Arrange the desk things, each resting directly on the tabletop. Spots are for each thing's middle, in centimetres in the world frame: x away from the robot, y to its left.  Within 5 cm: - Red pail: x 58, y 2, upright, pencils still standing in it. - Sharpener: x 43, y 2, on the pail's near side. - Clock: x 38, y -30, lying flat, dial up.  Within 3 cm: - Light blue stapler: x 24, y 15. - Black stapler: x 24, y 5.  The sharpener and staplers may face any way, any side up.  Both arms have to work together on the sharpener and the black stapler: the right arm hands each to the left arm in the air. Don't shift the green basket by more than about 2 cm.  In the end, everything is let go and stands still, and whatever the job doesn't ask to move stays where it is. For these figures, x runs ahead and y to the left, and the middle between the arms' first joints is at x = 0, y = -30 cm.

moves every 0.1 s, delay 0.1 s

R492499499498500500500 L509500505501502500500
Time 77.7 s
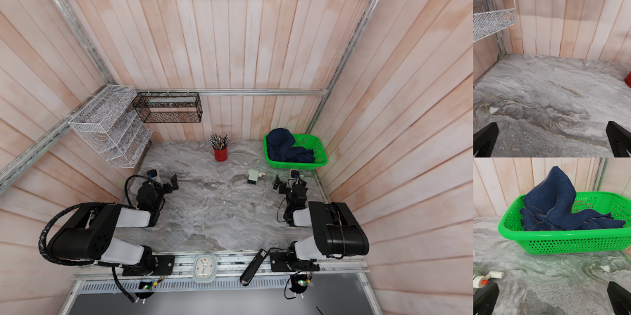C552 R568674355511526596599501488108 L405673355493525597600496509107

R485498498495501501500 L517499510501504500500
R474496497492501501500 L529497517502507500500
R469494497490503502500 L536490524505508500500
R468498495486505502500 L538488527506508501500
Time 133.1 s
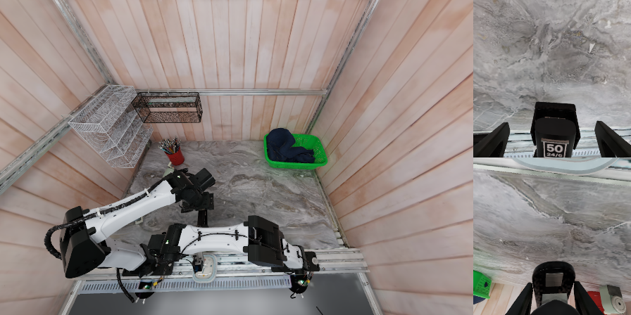C552 R463676288510590542401514493040 L461668310510599508599490506076

L501497500501500499460
L501497500500500499460
L500497500500500499463
L500497500500500500464
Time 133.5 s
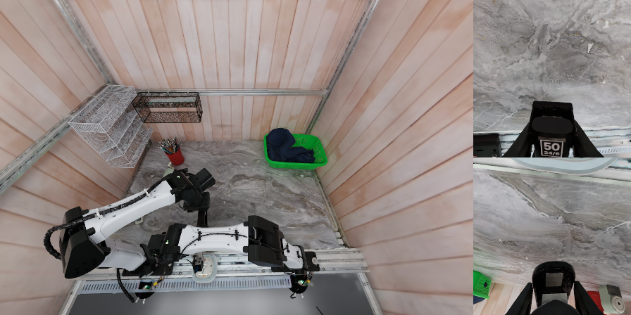C552 R463676288510590542401514493040 L462668310510599508599489505036

L500497500500500500464
L500497500500500500464
R501500500500500500540 L500497500
R501500500500500500540 L500497500
R501498495500500500540 L499497507
R501497488498500500531 L499497513
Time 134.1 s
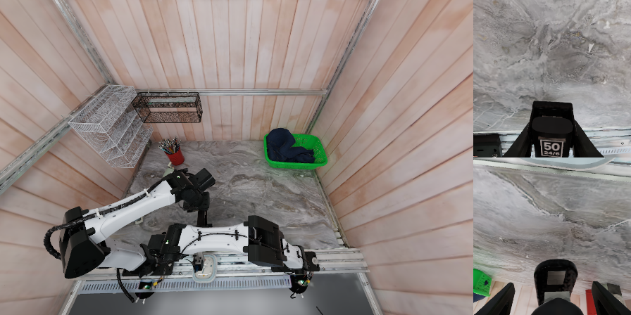C552 R463675289510589544401515493078 L461668310510599508599490505036

R502494479497502501526 L496498528
R503492470497503502513 L493500539499499499490
R503494472496502501500 L494501532
R504497474495507503500 L486504524497500499490
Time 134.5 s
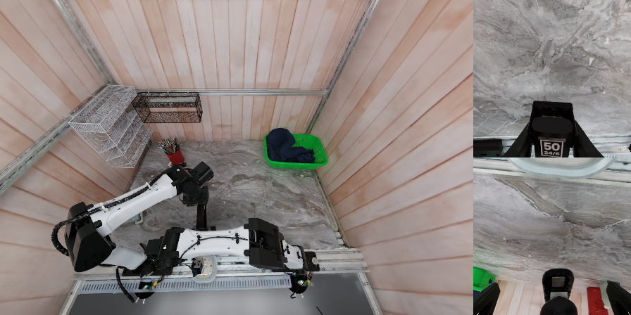C552 R464673285510589545401514495106 L459667318509599509599491508036

R505499478493512504500 L478506519496501498490
R504501482493512504500 L481505515496501498490
R503502481493513505500 L473508511495499499490
R503504481492514505500 L469511504494499499490
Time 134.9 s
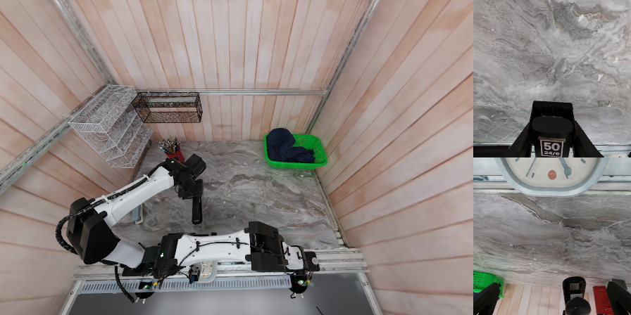C552 R464672281511590543401511504106 L452668325508599508599491512036

R503506480491516506500 L463513501493498499490
R502505483492512505500 L471512498493499499490
R502505482492513505500 L471509497494500499490
R502506482492514505500 L470508497494500498490
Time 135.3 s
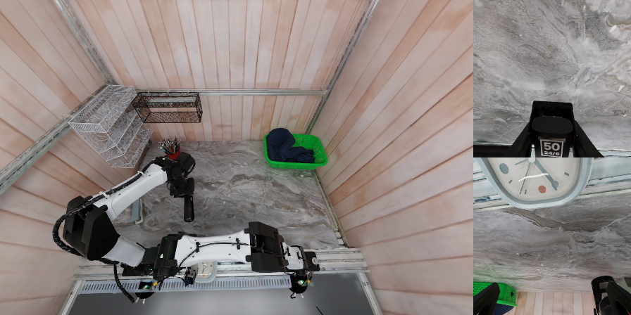C552 R465673279512591539402506517106 L441671328506600504598493517036

R503506481491515506500 L463511495493498498490
R503506482492512505500 L468509495494498498490
R503506482492513505500 L468509494494499498490
R503506481491514506500 L467509494494499498490
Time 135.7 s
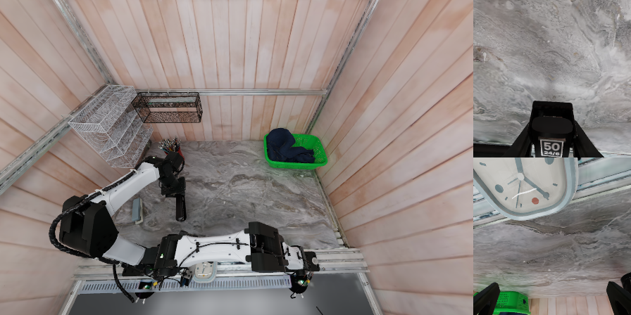C552 R465673277513593536404502528106 L430674329506600500597494523036

R502506480491515507500 L462511493493498498490
R502505481492512506500 L469510493493499499490
R500503481492513508500 L470512492492499499490
R499502481491514509500 L468514492491499499490
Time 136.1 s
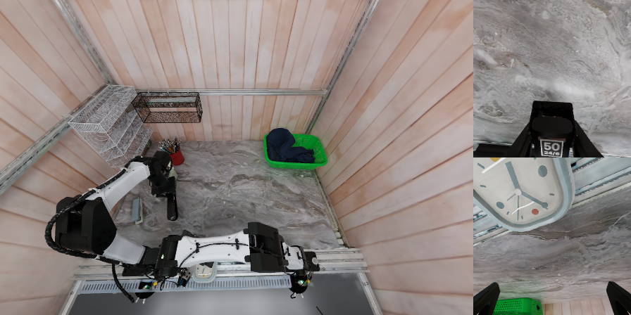C552 R466675275515594532409500541106 L418676330506600498596494528036

R499502480491516510500 L461517493490498499490
R498500482491513509500 L468514493491498498490
R498500481491514509500 L469513493492499498490
R498501480491515510500 L468513495492499499490
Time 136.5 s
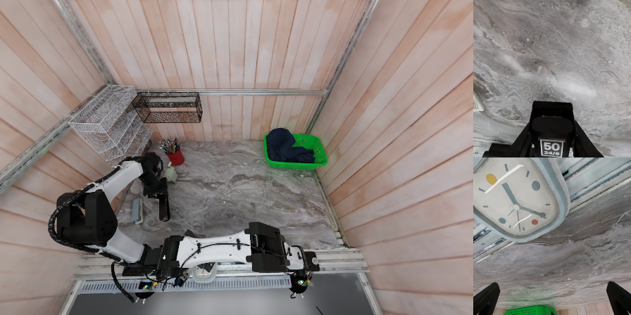C552 R467676273514595527415497553106 L407680330506600492594496533036

R499502480491516510500 L464514496492498499490
R499502478490519512500 L462520498492498499490
R497502476490522513500 L465526498493498499490
R496501478490518511500 L478521498495500499490
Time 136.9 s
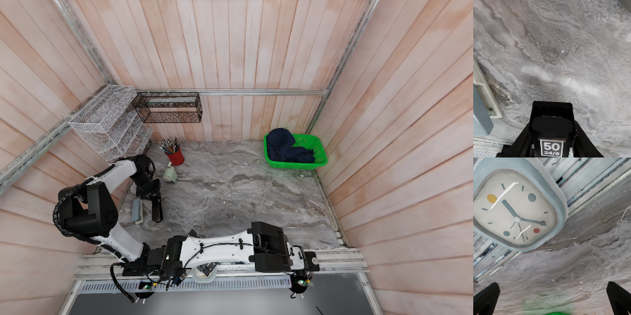C552 R468678271512597522425494566106 L395685329507599486593499537036

R495501478490519512500 L487525500
R496502478490519512500 L494527501
R497501479491516511500 L497527498
R495500478490518512500 L498527494497501498490
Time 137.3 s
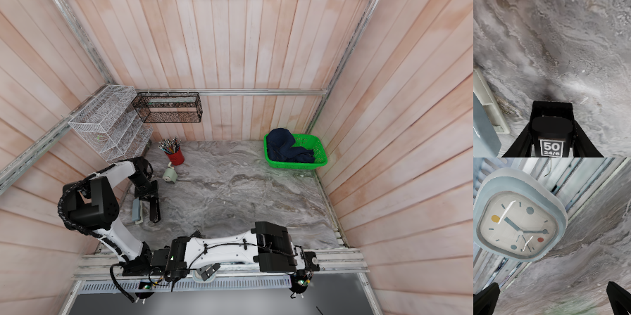C552 R469679269509598517439492579106 L391691331506599485593500538036

R494501476489521514500 L498523494497500498490
R495502475489525514500 L498517495
R494502474488526515500 L499512494497500498490
R492501474488526516500 L499510493497500498490
